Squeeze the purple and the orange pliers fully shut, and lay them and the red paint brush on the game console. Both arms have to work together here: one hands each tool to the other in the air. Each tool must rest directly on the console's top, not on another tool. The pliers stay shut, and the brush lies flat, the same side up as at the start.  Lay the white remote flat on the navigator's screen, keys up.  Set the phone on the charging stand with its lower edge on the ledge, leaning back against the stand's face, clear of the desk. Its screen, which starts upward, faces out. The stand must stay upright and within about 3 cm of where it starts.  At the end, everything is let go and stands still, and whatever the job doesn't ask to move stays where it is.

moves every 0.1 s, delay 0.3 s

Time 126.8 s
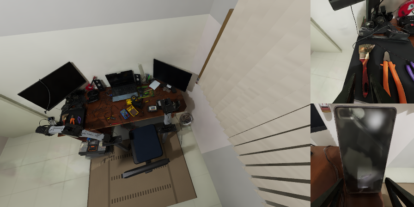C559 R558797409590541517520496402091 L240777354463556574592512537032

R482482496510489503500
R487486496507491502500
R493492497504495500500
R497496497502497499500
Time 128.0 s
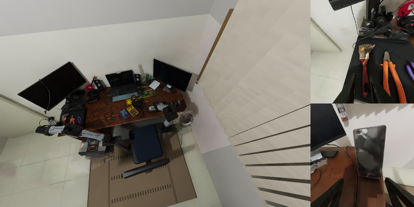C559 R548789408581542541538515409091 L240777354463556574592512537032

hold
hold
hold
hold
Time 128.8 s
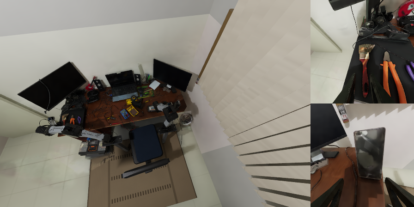C559 R548788408581541541538515409091 L240777354463556574592512537032

hold
hold
hold
hold
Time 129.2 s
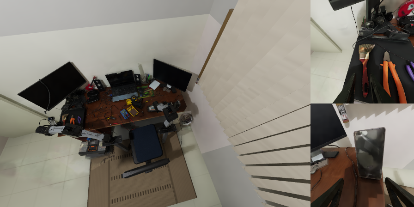C559 R548788408581541541538515409091 L240777354463556574592512537032

hold
hold
hold
hold
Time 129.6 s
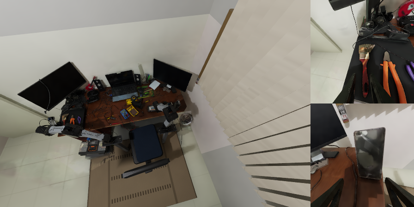C559 R548788408581541541538515409091 L240777354463556574592512537032

done
